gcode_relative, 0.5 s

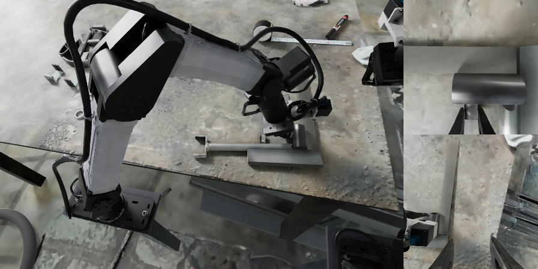R 309 -228 194, 41 9 -91, 22 -98 1, 38. L 273 -87 18, 4 -40 -91, -99 -12 1, 14. Camera -89 -3 574, 49 20 -85, 22 -97 -11

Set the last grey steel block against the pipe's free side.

T1 G91 G1 X0.0 Y0.0 Z0.0 A-0.1 B-0.1 C-0.1 S39.0
T2 G91 G1 X-0.1 Y-0.8 Z0.3 A0.3 B0.4 C0.0 S28.0
